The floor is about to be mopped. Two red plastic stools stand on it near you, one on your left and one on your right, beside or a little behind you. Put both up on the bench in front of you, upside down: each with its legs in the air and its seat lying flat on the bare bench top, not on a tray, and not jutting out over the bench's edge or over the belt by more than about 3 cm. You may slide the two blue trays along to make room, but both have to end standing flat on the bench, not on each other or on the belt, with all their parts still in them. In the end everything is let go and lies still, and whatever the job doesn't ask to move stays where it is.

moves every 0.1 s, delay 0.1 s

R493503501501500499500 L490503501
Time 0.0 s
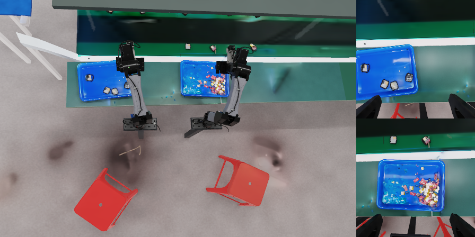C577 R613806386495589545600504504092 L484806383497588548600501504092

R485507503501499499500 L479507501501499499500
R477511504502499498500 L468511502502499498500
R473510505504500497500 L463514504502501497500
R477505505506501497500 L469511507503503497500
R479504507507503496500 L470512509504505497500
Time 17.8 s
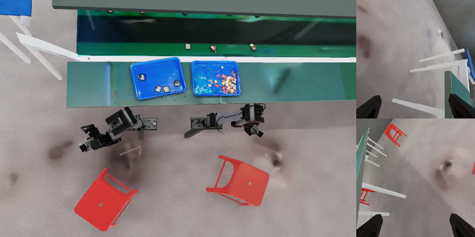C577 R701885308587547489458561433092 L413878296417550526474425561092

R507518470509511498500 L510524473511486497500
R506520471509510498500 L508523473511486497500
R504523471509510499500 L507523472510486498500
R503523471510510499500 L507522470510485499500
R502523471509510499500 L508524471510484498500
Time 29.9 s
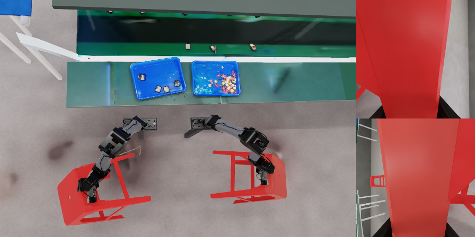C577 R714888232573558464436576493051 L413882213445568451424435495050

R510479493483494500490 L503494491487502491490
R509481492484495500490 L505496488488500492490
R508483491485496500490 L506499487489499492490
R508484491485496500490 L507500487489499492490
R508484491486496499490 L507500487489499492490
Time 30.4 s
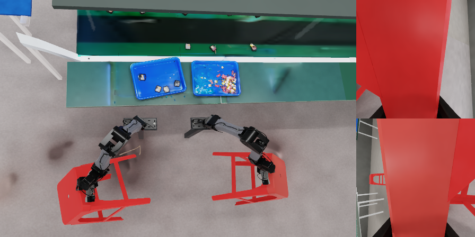C577 R715886233574557464436576489051 L412880215445568452423436498050

R508484490486497499490 L507499487490499493490
R507484490487498499490 L506499488491499494490
R507484490489498498490 L504499490493499496490
R507484490490499497490 L502499492495499498490
R507484490492500496490 L500499494496499499490
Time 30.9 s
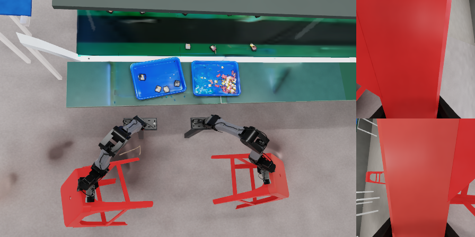C577 R715886233573558463434573482051 L414880213449568447419441502050

R507484491494500495490 L499499495
R507484492495500494490 L498499497
R508484493495500494490 L499500498
R508484493495500494490
R508484493496500494490 L499502499
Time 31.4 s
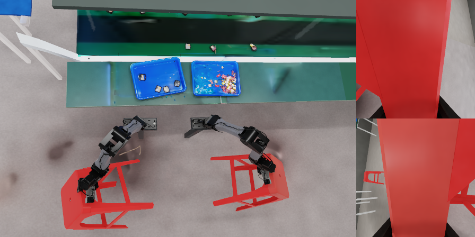C577 R715886233572558462433572481051 L414879212450567445419442504050

R508485493496500494490 L499502500
R509484497494498496490 L498500505499502498490
R509483501493497498490 L497498509498504496490
R510482509490493501490 L494496519496507493490
R511483516488490505490 L494492528495510489490
R510485526486487509490 L494488539493513486490
R507491532486485513490 L496482544492515483490
R501499526489488513490 L501481532493511486490
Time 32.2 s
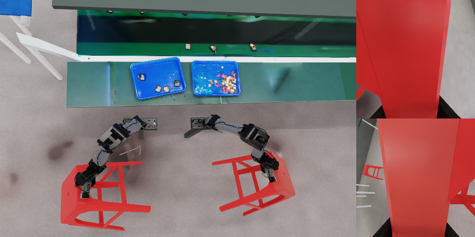C577 R720879237575556464434567467051 L409879220449569448415449516050

R495506527489488515490 L503482530491511485490
R491511528488488518490 L507485531490511483490
R488515522490491517490 L512492526492508483490
R487514526489490518490 L513493530491510481490
R488513528487488518490 L514493533490511480490
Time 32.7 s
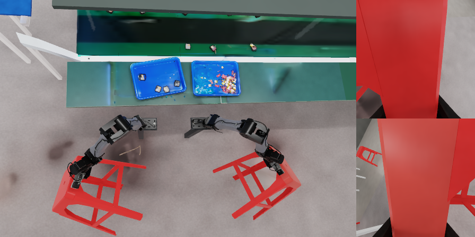C577 R723874248574560470435555448051 L404872233448569451415461535050

R487513522488490516490 L516495527491508481490
R487510524486489517490 L516493530489510480490
R487508525484488518490 L516492531488511479490
R486510519486491516490 L519494523489508481490
R485510520484489517490 L521493525487509479490
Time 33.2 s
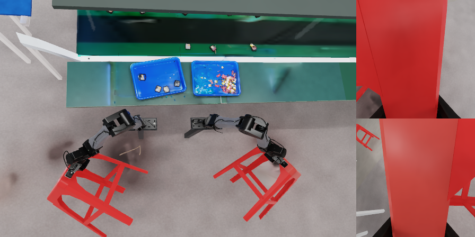C577 R724872259572565475439541433051 L401868247448572454419475553050

R484510521482488518490 L522493527485509478490
R483513515484491517490 L525497520486506479490
R482512518482490518490 L526496522484508478490
R482511519480489519490 L527494523482509478490
R481513513482492518490 L529497515483506479490
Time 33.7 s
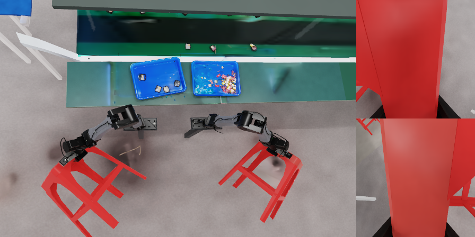C577 R725868270570568478448528419051 L399863261447573456427488568050

R481510515480490518490 L529494518481507479490
R481508516478489517490 L529492518479508479490
R481510509479492516490 L530495511480505480490
R481507511477491516490 L531493513478506479490
R483504511475490515490 L531492514476507480490
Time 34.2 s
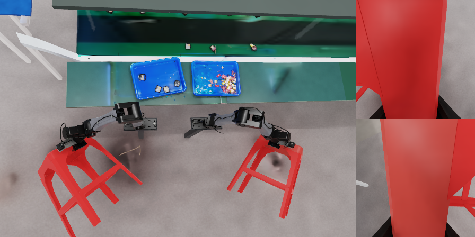C577 R724864282568571481462512408051 L399859276445572458441502580050

R482506505476493514490 L532495507476504480490
R483503507474492513490 L533492508474505481490
R484500509472491513490 L533489508472506482490
R484503503474494512490 L533491501473503483490
R485499505472493511490 L533489502470504484490
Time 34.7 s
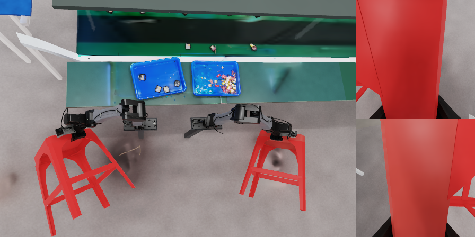C577 R724859293568571482478496403051 L399854290441570459457515589050

R487496506471493509490 L532487503468504485490
R486499500472496508490 L533490497469501485490
R488494503471495506490 L533487498467502486490
R490490505469494505490 L533485498465503487490
R491492499471497504490 L533488491466500488490
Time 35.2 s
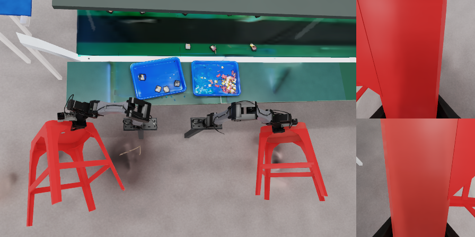C577 R724853305571569482495480402051 L401848305435565461473529592050

R493488501470496502490 L532486492465501489490
R494484503469496500490 L532484492463501490490
R494487499470498499490 L532487488464499490490
R496483502470498497490 L532486489462500491490
R499478504470497495490 L531484490461501493490
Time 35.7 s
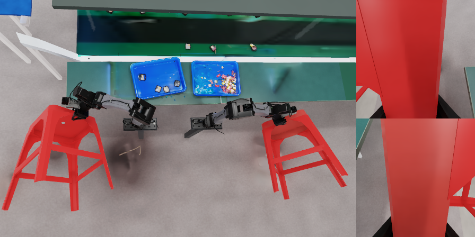C577 R722847317575564483511464407051 L404842318428559464489542590050

R501478501472499494490 L530485486462499493490
R502474504471498491490 L530484487461499494490
R504470507471498489490 L530483487460499496490
R505470504473500488490 L528483484460498497490
R506467507474499486490 L528481485459499498490
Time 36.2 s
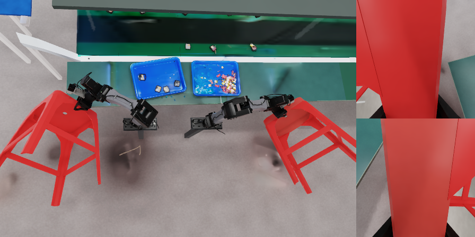C577 R721841329580559486525447419051 L408838331421553469504554584050

R506464509475499485490 L527479485459499500490
R506465508476501485490 L526481483459497501490
R505464511477500484490 L526480484459498502490
R505464515478499483490 L525479485459498503490
R506464513480500483490 L524479483459497504490
